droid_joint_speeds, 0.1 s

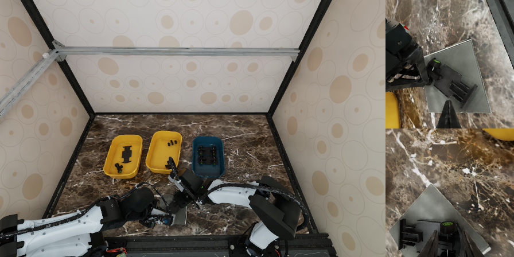R joints 55 92 44 -11 -8 17, 191 5 34, 18 51 -84, 67 -69 -27, 31. L joints -60 59 24 -16 4 51, 126 60 63, 25 -59 -77, -86 23 -46, 0. Camera -116 -44 866, 65 -2 -76, -2 -100 2

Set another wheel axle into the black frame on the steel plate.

[-0.02, -0.16, 0.13, -0.30, -0.01, 0.23, 0.68, 1.09, -0.37, 0.10, -0.62, 0.53, 0.59, 0.75]
